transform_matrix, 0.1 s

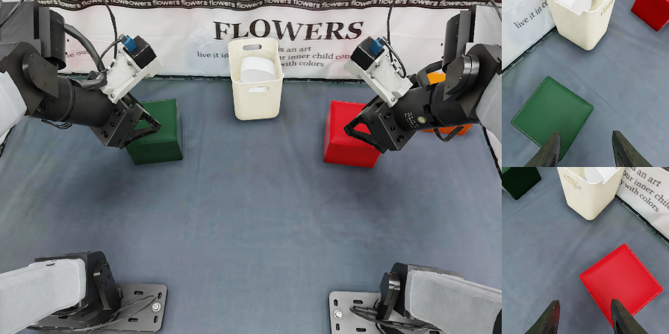R 274 -173 154, 41 49 -77, 76 -65 -1, 51. L 268 176 154, 43 -46 -78, -73 -69 1, 51. Camera -84 -15 607, 50 3 -86, 4 -100 -1
right matrix: 0.506 0.760 0.408 0.274 0.582 -0.649 0.489 -0.173 0.637 -0.010 -0.771 0.154; gripper: 0.051
left matrix: 0.537 -0.728 0.427 0.268 -0.563 -0.686 -0.461 0.176 0.628 0.007 -0.778 0.154; gripper: 0.051

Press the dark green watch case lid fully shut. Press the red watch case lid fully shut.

right matrix: 0.510 0.756 0.411 0.275 0.581 -0.655 0.483 -0.174 0.634 -0.007 -0.773 0.155; gripper: 0.050
left matrix: 0.543 -0.722 0.429 0.268 -0.554 -0.692 -0.463 0.176 0.631 0.013 -0.776 0.155; gripper: 0.050
